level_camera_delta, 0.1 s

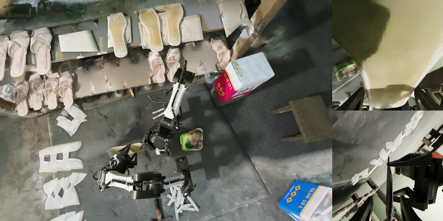R -142 985 32, -77 53 -37, -10 -66 -74, 40. L -200 1003 6, 32 56 76, -42 -64 64, 72. Camera 1294, 0 97 24, 100 0 0

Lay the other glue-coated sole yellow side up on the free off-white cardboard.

R500500498500499500491 L500500500500500500459
